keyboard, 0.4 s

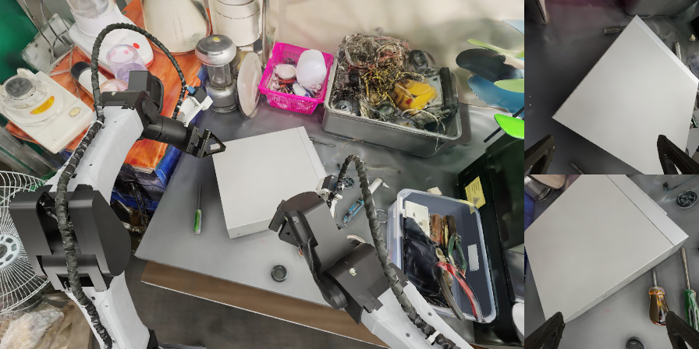R 84 539 210, -8 74 66, 90 34 -28, 93. L -128 539 408, 66 71 25, 67 -40 -62, 93. Camera 699, 0 86 51, 100 -1 0

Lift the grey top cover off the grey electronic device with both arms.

R> a22 f16 w5 i2 e2 j2 L> d14 f16 w20 e4 l3
